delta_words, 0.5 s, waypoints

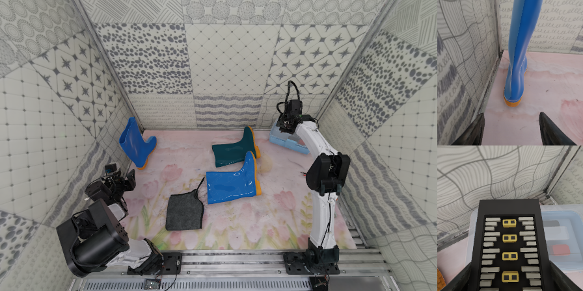R 399 620 662, 35 67 65, 88 1 -48, 77. L -431 673 380, -10 27 96, 99 -1 10, 61. Camera 801, 1 77 63, 100 -1 0

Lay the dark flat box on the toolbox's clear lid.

R right 7 down 28 away 23 ccw 1 tipleft 2 close 41 L tipaway 0 open 1
